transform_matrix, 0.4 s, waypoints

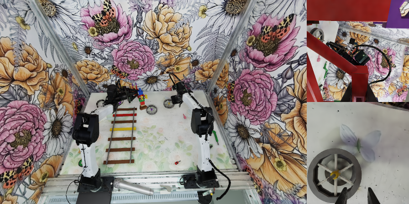R 568 -222 81, 48 12 -87, 24 -97 1, 28. L 527 66 240, 40 -91 -7, 23 3 97, 16. Camera -98 -26 885, 63 -1 -77, -3 -100 0
right matrix: 0.840 0.244 0.485 0.568 0.214 -0.970 0.117 -0.222 0.499 0.006 -0.867 0.081; gripper: 0.028
left matrix: 0.886 0.231 0.401 0.527 0.406 0.030 -0.914 0.066 -0.223 0.972 -0.067 0.240; gripper: 0.016

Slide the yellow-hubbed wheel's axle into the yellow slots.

right matrix: 0.842 0.247 0.480 0.568 0.216 -0.969 0.120 -0.221 0.495 0.003 -0.869 0.081; gripper: 0.027
left matrix: 0.887 0.232 0.399 0.526 0.402 0.035 -0.915 0.065 -0.226 0.972 -0.062 0.238; gripper: 0.000
